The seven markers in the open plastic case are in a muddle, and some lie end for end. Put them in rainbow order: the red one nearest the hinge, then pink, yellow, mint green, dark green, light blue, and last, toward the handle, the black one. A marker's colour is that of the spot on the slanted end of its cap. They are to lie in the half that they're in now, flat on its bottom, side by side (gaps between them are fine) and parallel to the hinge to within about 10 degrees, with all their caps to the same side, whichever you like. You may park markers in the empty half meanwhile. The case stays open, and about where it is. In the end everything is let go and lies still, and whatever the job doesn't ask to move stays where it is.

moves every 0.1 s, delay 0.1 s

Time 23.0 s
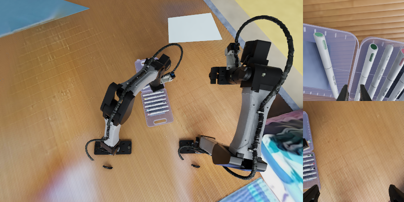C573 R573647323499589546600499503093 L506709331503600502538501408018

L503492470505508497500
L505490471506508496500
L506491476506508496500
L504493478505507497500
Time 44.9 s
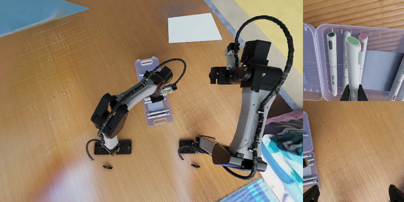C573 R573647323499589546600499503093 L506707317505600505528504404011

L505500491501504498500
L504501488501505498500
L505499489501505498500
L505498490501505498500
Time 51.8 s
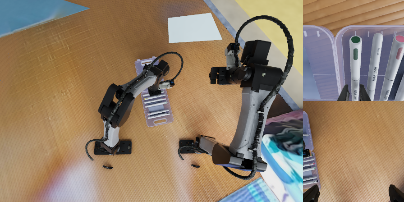C573 R573647323499589546600499503093 L502716328501600499523499403016

L497517496496502504500
L497514496496502503500
L497514496497501503491
L498513496497501502491
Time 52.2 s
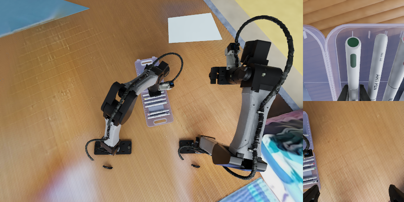C573 R573647323499589546600499503093 L502718328499600497523497403012

L499508496499501501500
L500502497500501500500
L503481501505501496500
L505460504511501493500
L509459491511501492504
L512466475509500492500
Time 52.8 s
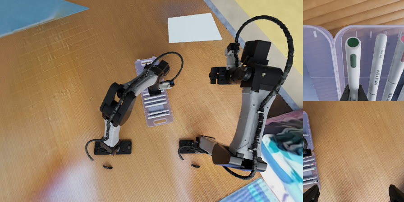C573 R573647323499589546600499503093 L503711329503600503523502403011

L511486461504500495500
L513500456
L511503463
L510499473502498497500
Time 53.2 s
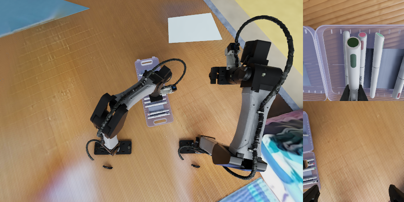C573 R573647323499589546600499503093 L505708316505600504522503402011

L508497479502498496500
L506498483502498497500
L505499485502499497500
L505500486
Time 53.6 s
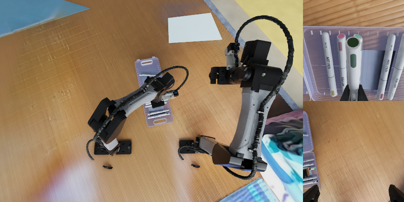C573 R573647323499589546600499503093 L507708310506600505524503403011

L504500487
L505499488501500498500
L504499489
L502500493
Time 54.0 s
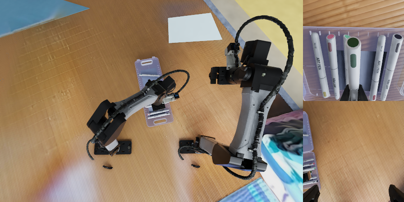C573 R573647323499589546600499503093 L508709308506600505524503403011

L500502495500502500500
L500501497
L500501497
L500501497
L500500497
L500500497
L500501497
L501501497
L501500497
L501501496
L500501497
L500500497
L500501497
L501501497
L500514494498502502500
L499527491495502506500
L497534490493502508500
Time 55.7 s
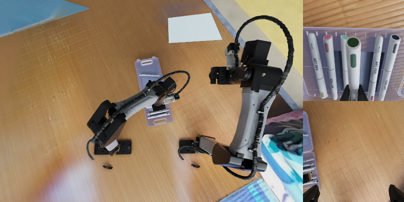C573 R573647323499589546600499503093 L508710307505600503524502403011

L495537489492502509500
L495529491494502507500
L496522492496502505500
L497518493497502504500
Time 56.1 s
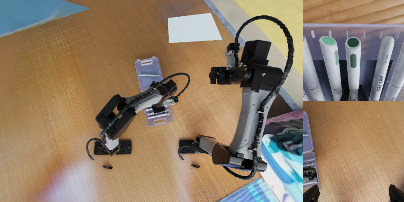C573 R573647323499589546600499503093 L507718305498600497524497403011

L496520492496502504500
L496519492496502504514
L496518492496502504506
L497513494498502503500
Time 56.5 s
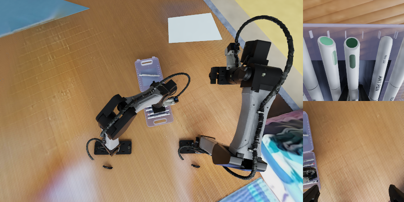C573 R573647323499589546600499503093 L507718304498600495523496403021

L498509498500502501500
L503488501505502495500
L507467505510502490500
L510463498511501488500
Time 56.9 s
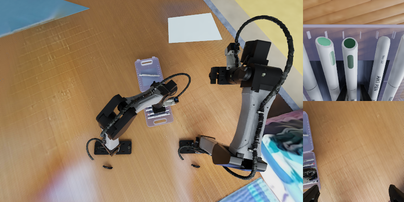C573 R573647323499589546600499503093 L507716305499600498523498403018

L512464491510500488500
L507483486505500494500
L504500483
L501507485499499500500
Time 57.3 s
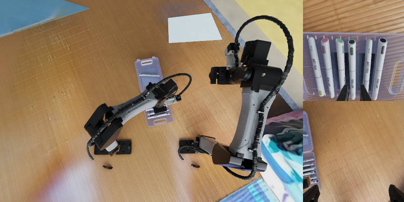C573 R573647323499589546600499503093 L510706303509599506523504403018

L500507487
L501504491
L501503494501501500500
L500503497500502500500
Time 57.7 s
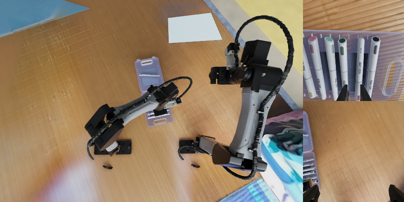C573 R573647323499589546600499503093 L510708301508600505525502403018

L500503498
L500503498
L500503497
L500503497
L500503497
L500503497
L501503497
L500503497
L500503498
L499502498
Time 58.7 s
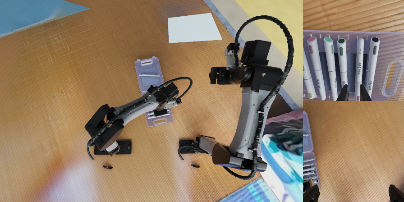C573 R573647323499589546600499503093 L510708301508600505524503403018

L500502498
L500502498
L500502498
L500502498
L500502498
L500502498
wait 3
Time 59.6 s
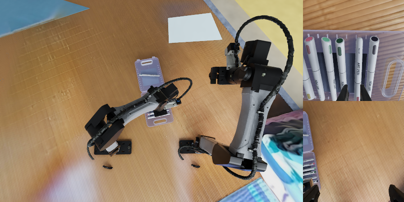C573 R573647323499589546600499503093 L510709300508600504523503403018

hold
L497510497498501504500
L494521495495501507500
L491528494493501509500
L490532493492500511500
L491527494493500509500
L492522495494500508500
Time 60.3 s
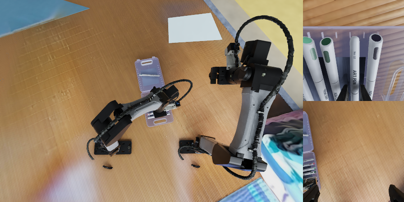C573 R573647323499589546600499503093 L508717299499600497522498403018

L493517496496500506500
L493517496496500506500
L494516496496500506490
L494516497496500505490
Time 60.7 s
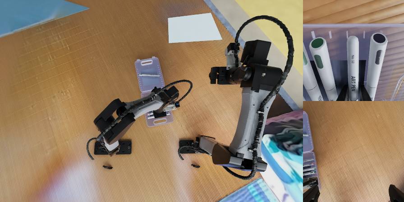C573 R573647323499589546600499503093 L508718299498600498522498403012

L496510496497499503500
L498505497498499501500
L503484501503499495500
L507463505508499489504
L507457514509492487500
L506458522508484487500
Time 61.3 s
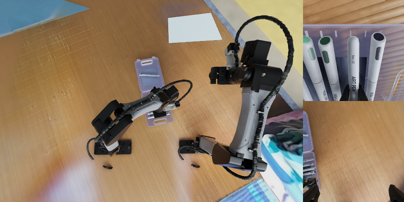C573 R573647323499589546600499503093 L509711300505600503522502403011

L498482530502477494500
L492499539498472499500
L489504544496472501500
L488505545496473502500
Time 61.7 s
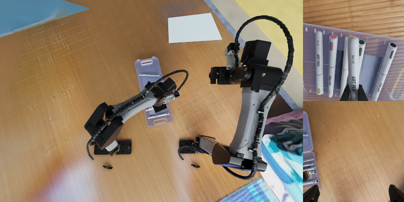C573 R573647323499589546600499503093 L509708310509599507543502410011

L490501536497478501500
L490498536498479500500
L489498538497479501500
L489500537497480501500
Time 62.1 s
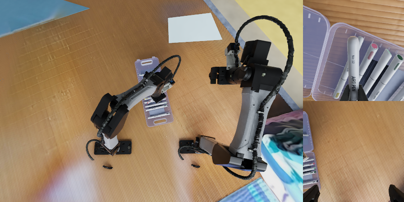C573 R573647323499589546600499503093 L506708322507599507561501421011

L487501540497478501500
L486501537496478501500
L488501533497480501500
L489501530497480501500
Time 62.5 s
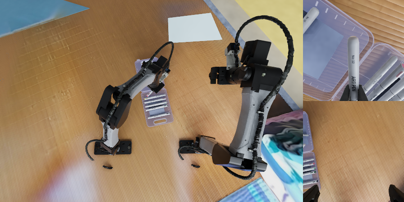C573 R573647323499589546600499503093 L504709336507599508575500434011

L490501523496481501500
L491501521497482501500
L490502518497484501500
L490504514496484501500
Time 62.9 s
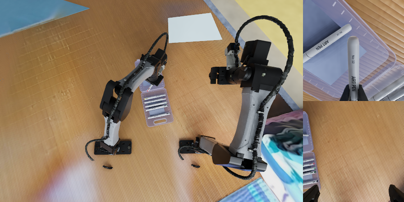C573 R573647323499589546600499503093 L503708343506600508584499446011

L492504512496484501500
L492505511496484501500
L493505510497484501500
L493504508497486501500
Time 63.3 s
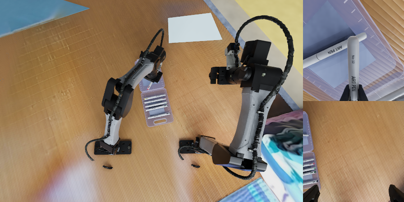C573 R573647323499589546600499503093 L502709346505600507590498457011

L495501505498482500500
L497498503499478499500
L497498502498460497500
L497498502497444496500
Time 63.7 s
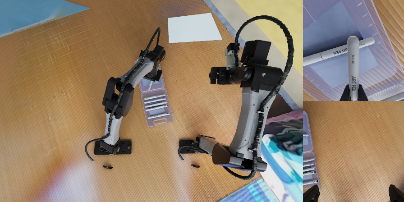C573 R573647323499589546600499503093 L502709347505600507597497475011

L497498502496432495500
L497498502496426495500
L497498502496422495500
L497498503496421495500
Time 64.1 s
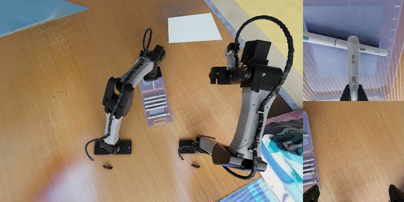C573 R573647323499589546600499503093 L502709347506600507592492538011

L496498503496420495500
L497498503496420495500
L496498503497442496500
L496498503498464498500
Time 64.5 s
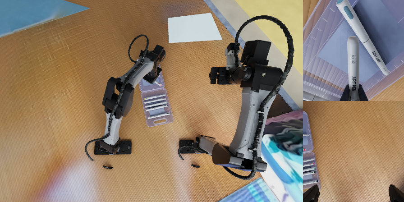C573 R573647323499589546600499503093 L502709348505600508546491588011

L496498503499481500500
L496498503500489501500
L496498503500493501500
L496498503500495501500
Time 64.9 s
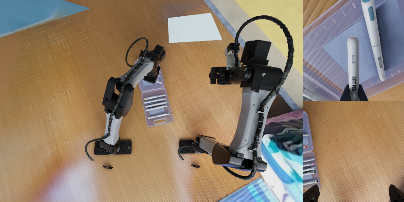C573 R573647323499589546600499503093 L502709348505600508533491594011

L496498503500496501500
L496498503500497501500
L496498503500497501500
L496498503
